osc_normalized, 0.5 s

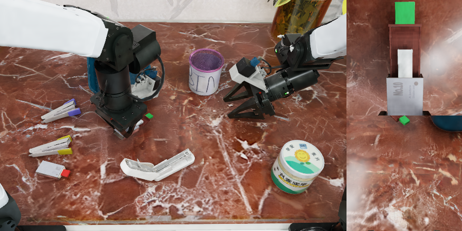R 310 -133 49, -5 84 -53, 100 7 2, 49. L 235 119 57, 3 1 -100, -66 -75 -3, 31. Camera -164 24 571, 65 -2 -76, -1 -100 2

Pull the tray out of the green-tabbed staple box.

[0.002, 0.002, 0.000, 0.009, 0.002, 0.006, -0.06, -0.001, -0.017, -0.207, -0.115, -0.133, 0.002, 0.41]
